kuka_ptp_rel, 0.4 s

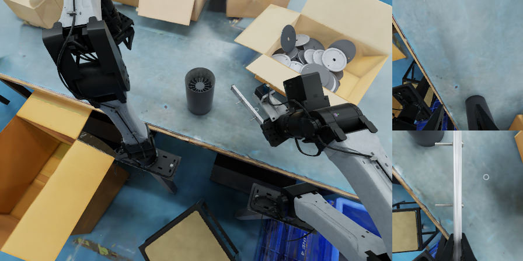R joints 34 56 48 -59 -5 -18, 175 -96 146, 28 30 -91, 78 -62 4, 9. L joints 33 95 95 -89 2 -39, 247 384 203, 3 -2 -100, 95 -31 3, 39. Camera -127 4 703, 37 14 -92, 34 -94 -1

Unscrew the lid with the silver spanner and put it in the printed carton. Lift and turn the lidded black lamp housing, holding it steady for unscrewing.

R: PTP_REL {A1 -1.70, A2 0.60, A3 -8.87, A4 6.73, A5 -1.02, A6 -2.41}
R: GRIP(0.0)
L: PTP_REL {A1 3.87, A2 2.11, A3 2.27, A4 -0.45, A5 0.32, A6 3.74}
